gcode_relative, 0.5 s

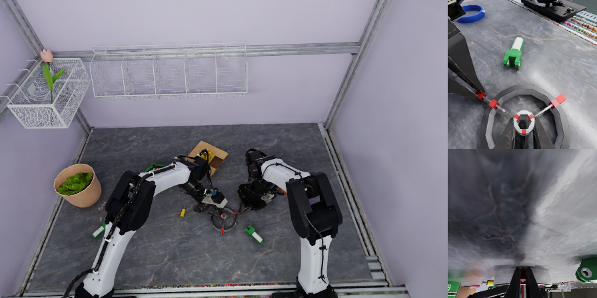R 305 -133 21, -18 39 -90, -92 -39 1, 7. L 281 -57 28, -51 -68 -52, -79 61 -2, 20. Camera -106 -60 888, 63 -1 -78, -2 -100 -1

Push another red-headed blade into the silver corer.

T1 G91 G1 X-2.0 Y6.9 Z2.2 A-2.2 B-0.8 C-0.7 S0.0
T2 G91 G1 X0.0 Y0.0 Z0.0 A0.0 B0.0 C0.0 S0.0
